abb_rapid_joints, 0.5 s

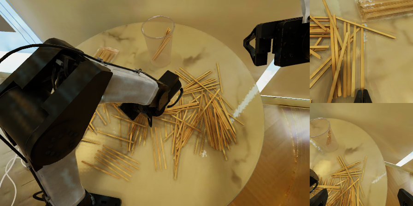R joints 6 73 74 -43 -12 -8, 361 -158 281, 70 28 -65, 33 -94 -4, 94. L joints -29 115 58 -36 -52 -94, 333 200 13, 35 71 -61, 89 -45 -1, 4. Camera 60 0 551, 45 15 -88, 16 -98 -8
T_ROB_R: MoveAbsJ [5.8,72.9,74.1,-42.9,-11.6,-7.5], vmax, fine, tool0;
T_ROB_R: g_MoveTo 94.0;
T_ROB_L: MoveAbsJ [-28.9,115.0,57.8,-36.1,-52.3,-93.9], vmax, fine, tool0;
T_ROB_L: g_MoveTo 3.6;

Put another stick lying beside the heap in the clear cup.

T_ROB_R: g_MoveTo 94.2;
T_ROB_L: MoveAbsJ [-30.8,107.4,69.8,-57.2,-42.1,-99.0], vmax, fine, tool0;
T_ROB_L: g_MoveTo 0.4;
